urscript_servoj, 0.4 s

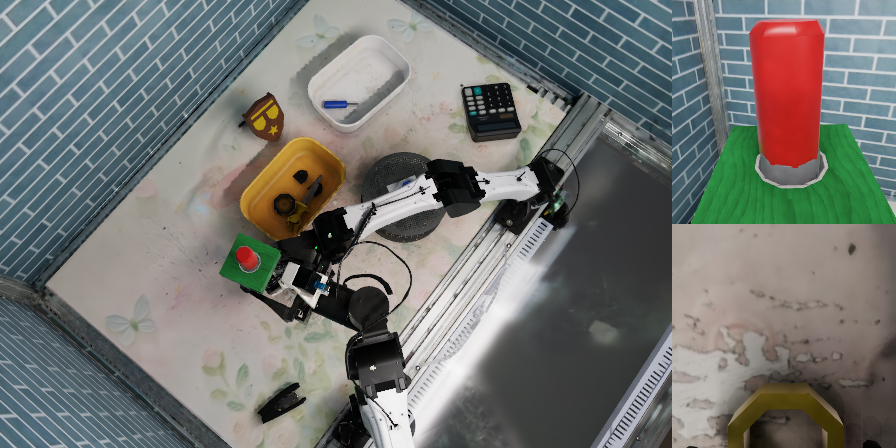R joints 57 145 128 -53 -6 -14, 295 183 28, 9 34 -94, 95 -30 -2, 70. L joints -38 49 63 -14 -52 -2, 276 254 436, 97 24 0, 24 -97 2, 72. Camera 72 344 1417, 17 -21 -96, -79 -62 0
servoj([0.9939, 2.5368, 2.2347, -0.9295, -0.1028, -0.2503]) # right
rq_move(66) # right
servoj([-0.6616, 0.8605, 1.0992, -0.2477, -0.9156, -0.0316]) # left
rq_move(59) # left

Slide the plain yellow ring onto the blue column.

servoj([0.9968, 2.5667, 2.2436, -0.9060, -0.0831, -0.2491]) # right
rq_move(65) # right
rq_move(171) # left
